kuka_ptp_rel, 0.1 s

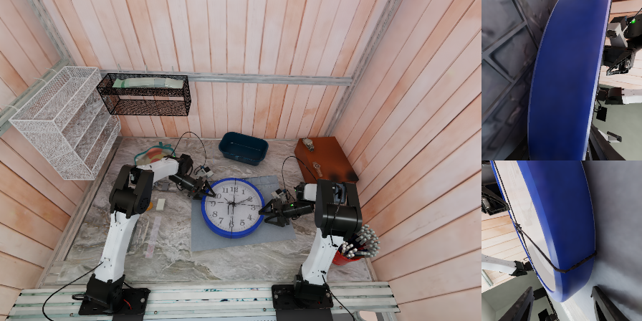R joints -9 112 54 -46 -59 -7, 279 -203 38, 1 87 -50, -17 -49 -85, 60. L joints -18 143 105 -58 63 6, 376 22 32, -32 -83 -45, -15 -42 89, 47. Camera -105 -59 853, 64 -5 -77, -3 -100 4

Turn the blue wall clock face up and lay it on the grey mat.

R: PTP_REL {A1 -0.74, A2 -1.56, A3 1.19, A4 -4.30, A5 0.31, A6 -1.62}
R: GRIP(60.6)
L: PTP_REL {A1 0.00, A2 0.05, A3 0.12, A4 -0.17, A5 -0.02, A6 0.02}
L: GRIP(45.5)
